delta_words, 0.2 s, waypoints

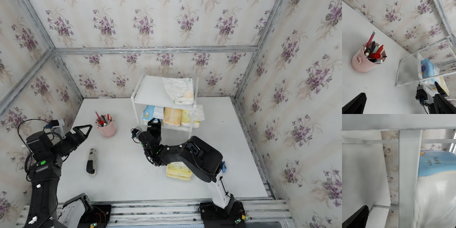R -74 719 530, 8 13 99, 2 -99 13, 88. L -390 629 418, 34 31 89, 68 -74 0, 93. Camera 870, 1 77 64, 100 -1 0

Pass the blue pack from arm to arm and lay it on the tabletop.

R left 14 down 6 near 35 tipnear 1 ccw 2 tipright 1 close 1 L right 0 open 1
